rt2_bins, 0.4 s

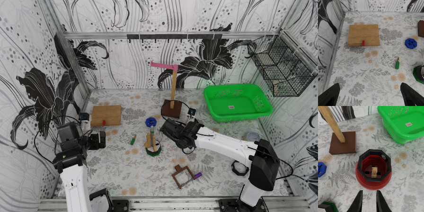R 309 -71 185, 71 -26 -66, -36 -93 -2, 23. L 245 357 240, 74 0 -67, 0 -100 0, 91. Camera -143 68 919, 63 0 -78, -1 -100 0

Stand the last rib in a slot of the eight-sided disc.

0 130 128 128 129 126 128 191 128 128 128 128 128 128 2
